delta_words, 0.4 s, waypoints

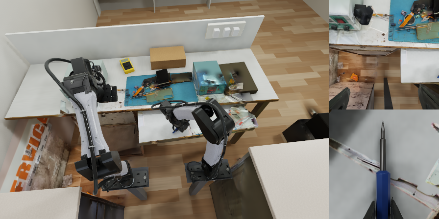R 84 891 477, 29 91 30, 66 3 -75, 18. L -274 589 452, -4 87 48, 99 -2 10, 92. Camera 910, -2 84 55, 100 2 0

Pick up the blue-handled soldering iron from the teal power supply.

R away 1 tipaway 0 open 24 L right 7 down 5 cw 1 open 1
